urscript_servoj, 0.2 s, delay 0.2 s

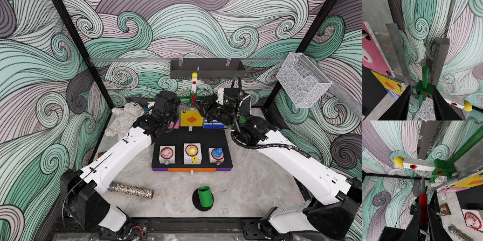R joints 37 88 88 -14 -1 79, 386 -2 394, 76 61 -22, -6 -28 -96, 15. L joints -32 91 86 -18 -20 -102, 443 90 332, 91 -18 -37, 37 -1 93, 39. Camera -55 59 792, 65 0 -76, 0 -100 0
servoj([0.6391, 1.5321, 1.5331, -0.2365, -0.0240, 1.3837]) # right
rq_move(214) # right
servoj([-0.5600, 1.5912, 1.4971, -0.3125, -0.3414, -1.7780]) # left
rq_move(153) # left

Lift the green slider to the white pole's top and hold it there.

servoj([0.6316, 1.5218, 1.5518, -0.2057, -0.0370, 1.3681]) # right
rq_move(255) # right
rq_move(156) # left
